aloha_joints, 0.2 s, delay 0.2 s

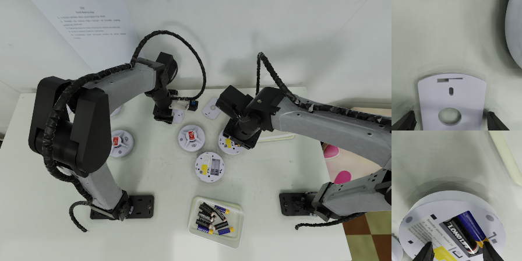R joints 48 102 70 -56 -2 78, 210 -67 51, -1 5 -100, -51 -86 -3, 49. L joints -20 113 76 -51 8 78, 331 162 14, -2 -13 -99, -99 15 0, 74. Camera 43 73 624, 33 -1 -94, -2 -100 0
[-0.357, 1.979, 1.327, -0.893, 0.132, 1.359, 0.79, 0.835, 1.780, 1.218, -0.981, -0.040, 1.368, 0.53]

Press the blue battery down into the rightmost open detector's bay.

[-0.358, 1.978, 1.327, -0.895, 0.132, 1.359, 0.59, 0.834, 1.779, 1.217, -0.980, -0.041, 1.368, 0.54]
